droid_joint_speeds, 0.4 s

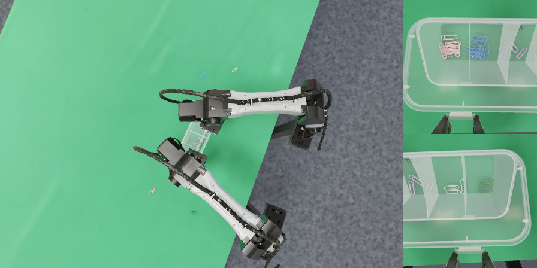R joints 22 118 107 -83 -2 26, 352 -88 132, -7 1 -100, -9 -100 0, 23. L joints -21 120 111 -83 1 -18, 365 86 132, -5 0 -100, -6 -100 0, 23. Camera 352 36 961, 3 -8 -100, -93 -36 0

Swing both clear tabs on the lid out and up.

[-0.01, -0.02, -0.03, 0.03, 0.00, 0.02, 0.81, 0.00, -0.01, -0.03, 0.02, -0.01, 0.00, 0.54]
